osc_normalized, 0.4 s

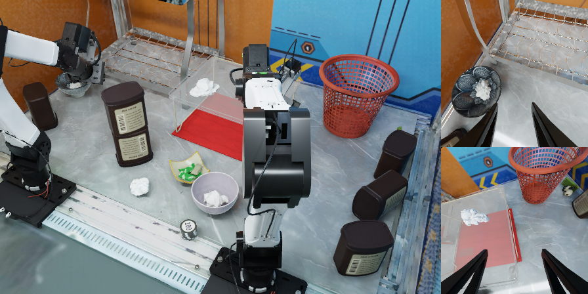R 349 -199 182, 72 -7 -69, -22 -97 -14, 84. L 350 386 102, 65 28 -70, 35 -94 -5, 53. Camera -437 -434 807, 66 32 -68, 44 -90 0

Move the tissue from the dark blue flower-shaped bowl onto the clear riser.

[-0.045, 0.336, 0.095, -0.019, 0.072, 0.005, -0.76, -0.028, 0.109, 0.070, -0.075, 0.109, 0.127, -0.09]
